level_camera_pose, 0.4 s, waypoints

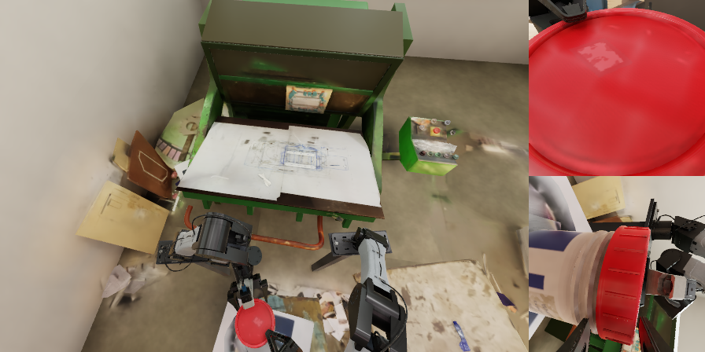R 11 795 -108, -68 44 59, -28 -90 34, 41. L -47 862 -39, 30 32 -90, -95 2 -31, 89. Camera 1021, -1 89 46, 100 1 0
R503699223432544559472410534041 L488715240530532410405502469089

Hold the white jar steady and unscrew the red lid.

R504699222432544558471411535036 L488715240530532410405502469088
